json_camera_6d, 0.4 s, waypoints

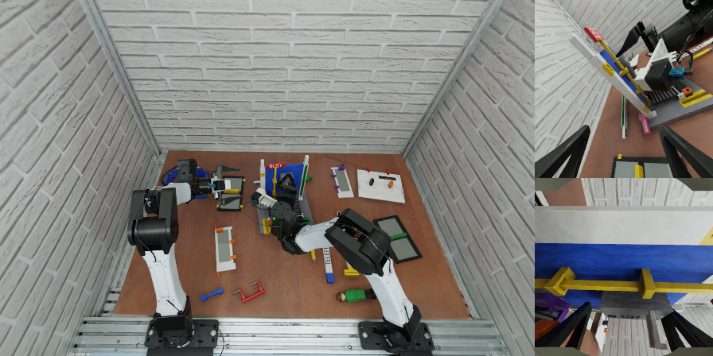R 73 27 943, 19 -75 63, 1 -64 -77, 88. L -107 21 946, 96 -8 26, 8 100 -1, 88. Camera 897, 1 -62 -78
{"right": {"position": [0.073, 0.027, 0.943], "rotation": [-0.981, -0.153, 0.120, 0.007, -0.641, -0.768], "gripper": 0.088}, "left": {"position": [-0.107, 0.021, 0.946], "rotation": [0.261, -0.032, -0.965, 0.081, 0.997, -0.011], "gripper": 0.088}}

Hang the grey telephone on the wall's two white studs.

{"right": {"position": [0.067, 0.043, 0.918], "rotation": [-0.980, -0.168, 0.105, 0.024, -0.627, -0.779], "gripper": 0.088}, "left": {"position": [-0.107, 0.021, 0.946], "rotation": [0.260, -0.030, -0.965, 0.080, 0.997, -0.009], "gripper": 0.088}}
